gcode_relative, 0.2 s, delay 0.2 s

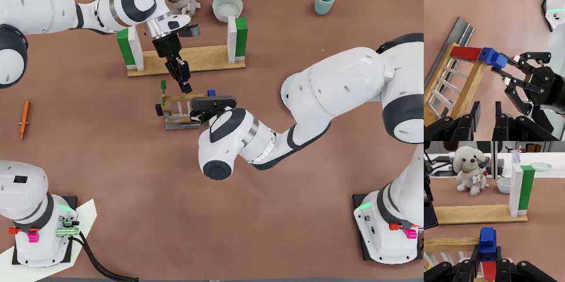R 315 4 166, 86 3 -51, 4 -100 1, 24. L 345 83 206, -62 -34 -70, -56 -43 71, 24. Camera -298 -1 1232, 41 1 -91, -1 -100 -1

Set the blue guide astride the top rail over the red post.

T1 G91 G1 X0.2 Y-0.1 Z-3.6 A0.0 B0.0 C0.0 S0.3
T2 G91 G1 X0.0 Y0.0 Z0.0 A0.0 B0.0 C0.0 S24.6
